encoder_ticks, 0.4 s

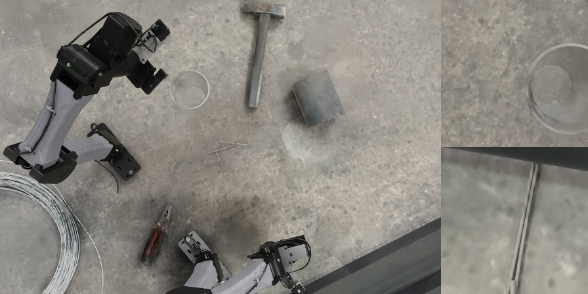R joints -23 77 36 -37 32 68, 178 -395 52, -5 -54 -84, -100 8 1, 2. L joints 11 77 98 -84 5 10, 274 273 313, 45 1 -89, 0 -100 0, 92. Camera 241 -27 1134, 3 4 -100, 76 -65 0
1788,2923,2458,1628,2410,2825,2,2177,2921,3168,1087,2110,2163,92

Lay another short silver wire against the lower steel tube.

1693,3011,2484,1674,2411,2842,0,2177,2921,3168,1087,2110,2163,92
